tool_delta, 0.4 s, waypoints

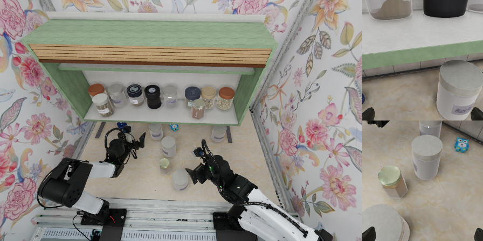R 65 706 317, -55 55 63, 75 0 66, 94. L -251 746 519, 25 17 95, 97 1 -26, 94. Camera 891, 0 78 63, 100 0 0

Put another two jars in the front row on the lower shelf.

R446448485522505487501 L481554522485508501501
